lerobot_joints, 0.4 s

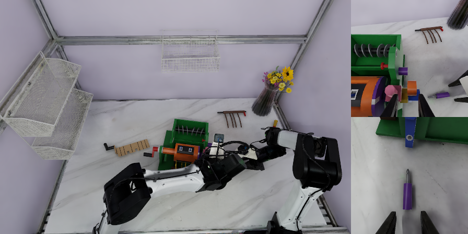R joints -12 110 62 -51 -43 -104, 304 -250 32, 2 69 -73, 100 -3 0, 31. L joints -68 114 84 -20 -48 -40, 294 -108 156, 84 -14 -52, -17 -99 0, 28. Camera -116 60 878, 64 -2 -77, -2 -100 0
{"right_j1.pos": -11.8, "right_j2.pos": 109.8, "right_j3.pos": 61.6, "right_j4.pos": -51.0, "right_j5.pos": -43.1, "right_j6.pos": -104.0, "right_grip.pos": 32, "left_j1.pos": -68.2, "left_j2.pos": 113.6, "left_j3.pos": 84.5, "left_j4.pos": -20.1, "left_j5.pos": -47.5, "left_j6.pos": -40.1, "left_grip.pos": 29}

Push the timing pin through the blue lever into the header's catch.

{"right_j1.pos": -9.9, "right_j2.pos": 110.6, "right_j3.pos": 58.8, "right_j4.pos": -45.3, "right_j5.pos": -44.0, "right_j6.pos": -100.6, "right_grip.pos": 32, "left_j1.pos": -66.7, "left_j2.pos": 116.1, "left_j3.pos": 85.7, "left_j4.pos": -16.6, "left_j5.pos": -46.2, "left_j6.pos": -37.2, "left_grip.pos": 30}
